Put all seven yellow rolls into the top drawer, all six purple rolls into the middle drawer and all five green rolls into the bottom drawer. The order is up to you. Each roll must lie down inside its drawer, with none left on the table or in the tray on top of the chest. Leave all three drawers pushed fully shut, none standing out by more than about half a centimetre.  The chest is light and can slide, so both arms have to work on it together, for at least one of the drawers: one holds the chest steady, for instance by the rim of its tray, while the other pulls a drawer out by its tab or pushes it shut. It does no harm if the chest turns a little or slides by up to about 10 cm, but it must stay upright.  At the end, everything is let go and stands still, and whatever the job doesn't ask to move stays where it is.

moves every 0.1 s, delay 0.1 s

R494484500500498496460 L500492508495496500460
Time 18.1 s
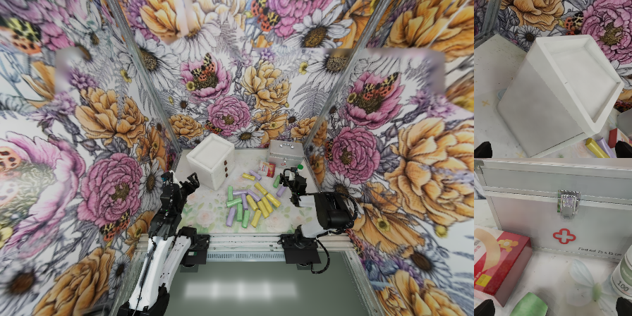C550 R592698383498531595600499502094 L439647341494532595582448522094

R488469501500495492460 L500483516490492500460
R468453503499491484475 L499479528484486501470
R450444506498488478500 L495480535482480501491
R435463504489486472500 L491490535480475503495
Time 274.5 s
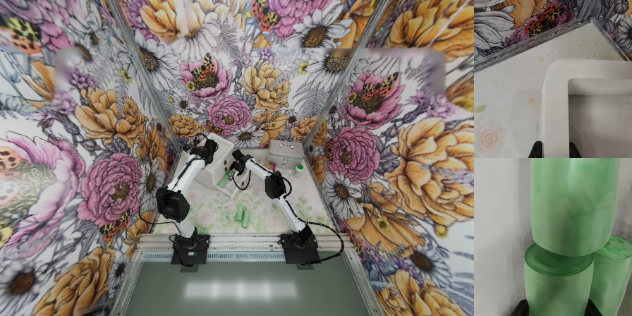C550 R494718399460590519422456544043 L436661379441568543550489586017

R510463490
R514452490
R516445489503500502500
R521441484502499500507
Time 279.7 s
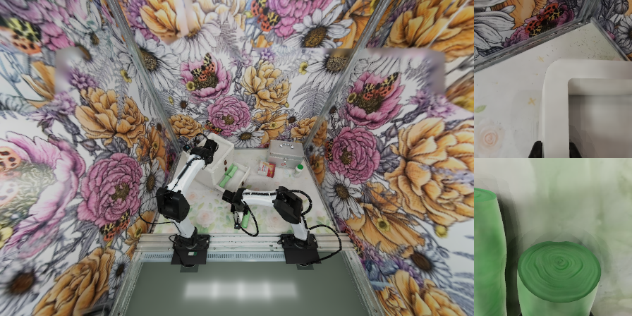C550 R507723321502600498401502514030 L436661379441568543550489586017

R498503502500499500483
R498501501500499500483
R498499501500499500483
R498487502
R498475502
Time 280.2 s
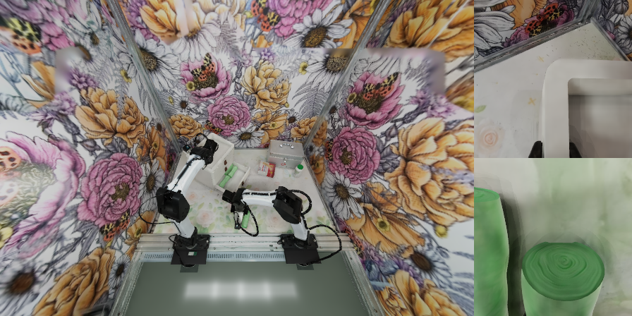C550 R507723321502600498401502514027 L436661379441568543550489586017

R502459505500502501490
R507446508501504503490
R513431524502508506490
R517417540504513509490
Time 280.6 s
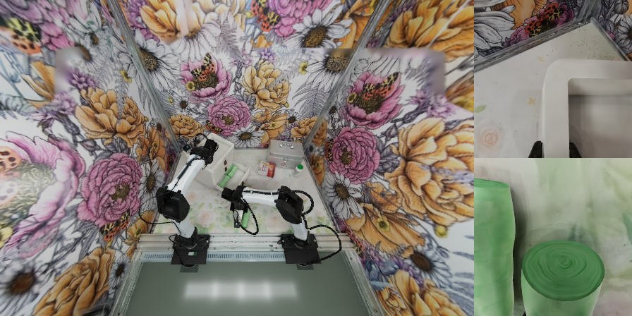C550 R507716323502600498401503515027 L436661379441568543550489586017

R507420559505516511490
R499430566504516511490
R486453563503514510490
R478476559500513508490
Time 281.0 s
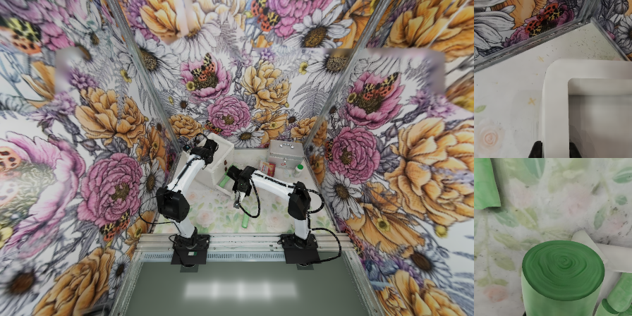C550 R506692344488599507406486532027 L436661379441568543550489586017

R473501550498512506490
R469511546497512506490
R474515531498510506490
R480516520498509506490
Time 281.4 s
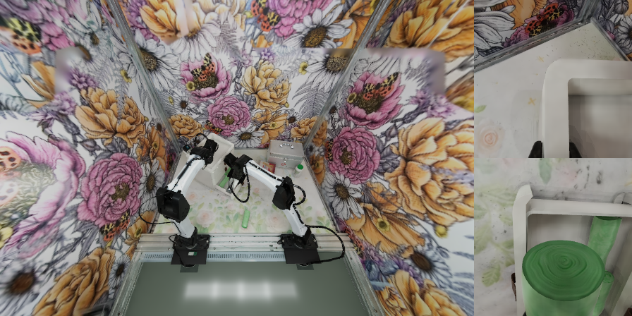C550 R496694363483598509411480541027 L436661379441568543550489586017

R491507508499506505490
R493498506500504505490
R494494505501503505490
R496494504500503504490
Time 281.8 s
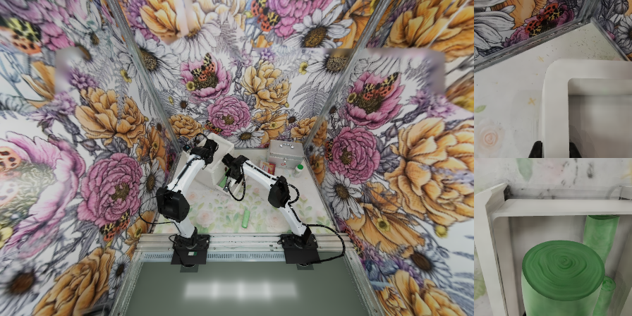C550 R494698365482598509413480545027 L436661379441568543550489586017

R497494503500503504490
R498494503500503503490
R498494503500502503490
R499495502
